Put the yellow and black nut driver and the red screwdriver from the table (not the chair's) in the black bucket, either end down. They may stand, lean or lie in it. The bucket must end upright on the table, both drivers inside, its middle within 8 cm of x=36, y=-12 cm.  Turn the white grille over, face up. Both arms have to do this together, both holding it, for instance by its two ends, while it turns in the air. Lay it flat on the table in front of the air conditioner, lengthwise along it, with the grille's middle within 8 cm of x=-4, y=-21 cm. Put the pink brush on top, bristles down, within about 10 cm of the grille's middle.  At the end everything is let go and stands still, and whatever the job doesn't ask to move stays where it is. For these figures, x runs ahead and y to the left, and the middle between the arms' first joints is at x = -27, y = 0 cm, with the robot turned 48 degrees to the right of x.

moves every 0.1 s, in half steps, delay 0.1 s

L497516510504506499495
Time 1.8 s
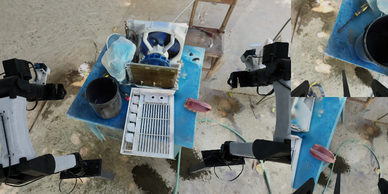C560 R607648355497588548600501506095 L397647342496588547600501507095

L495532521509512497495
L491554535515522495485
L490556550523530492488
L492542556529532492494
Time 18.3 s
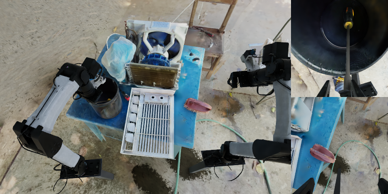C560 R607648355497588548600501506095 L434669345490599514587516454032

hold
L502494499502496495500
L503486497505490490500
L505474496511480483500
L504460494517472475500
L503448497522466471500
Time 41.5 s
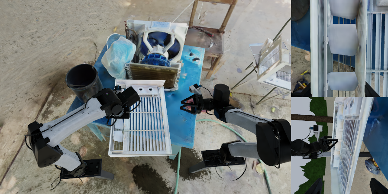C560 R543677340400509500509600504072 L466677331488593534599511504061

R480492486491488511500 L512444515518494479490
R480494484491486510500 L509460514514496485490
R483490487494488508500 L508484510507498491490
R490488489500492506500 L509502507
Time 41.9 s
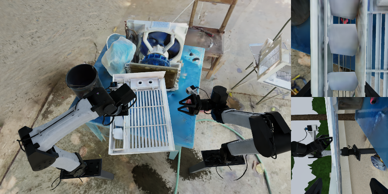C560 R540677339400505496505600497071 L466669332495591541600502507061

R494490489502494506500 L508508506
R496494489503494503500 L508508504
R496498489503494501500 L506508504
R496500489 L505508502
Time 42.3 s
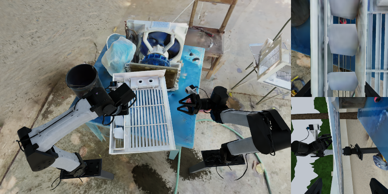C560 R540676339400503495503600497071 L467668332496591542600501507061

R497500491 L503510501
R498500494 L502510499
L500508500
L499508498
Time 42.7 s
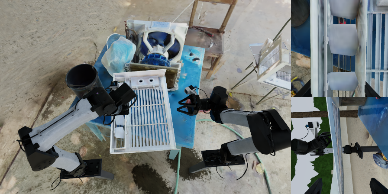C560 R539676338400503493503600497071 L467669333496591542600501507061

L499506498
L499504498
L499504498
R487498500 L499504498
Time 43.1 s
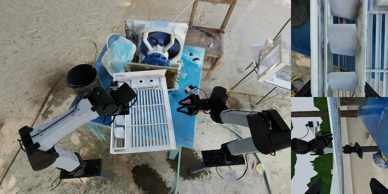C560 R539676338400503493503600498071 L467669333496591542600501507061

R476496498 L499504498
R453490499 L499502498
R439486506
R431484514498508501500
